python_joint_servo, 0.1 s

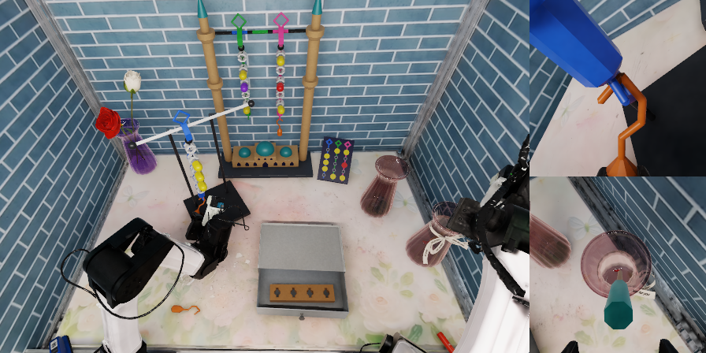R joints -35 64 84 -69 -2 0, 226 -455 322, 55 -33 -77, -55 -84 -3, 50. L joints -34 113 42 40 -61 12, 407 207 77, 83 49 -26, 24 -74 -63, 17. Camera -89 -39 847, 65 3 -76, 1 -100 -3
right.servo_j([-0.603, 1.117, 1.457, -1.212, -0.034, -0.005])
right.gripper.move(0.050)
left.servo_j([-0.595, 1.977, 0.725, 0.697, -1.064, 0.212])
left.gripper.move(0.017)

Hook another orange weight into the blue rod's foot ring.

right.gripper.move(0.051)
left.servo_j([-0.593, 2.006, 0.717, 0.765, -0.970, -0.005])
left.gripper.move(0.011)
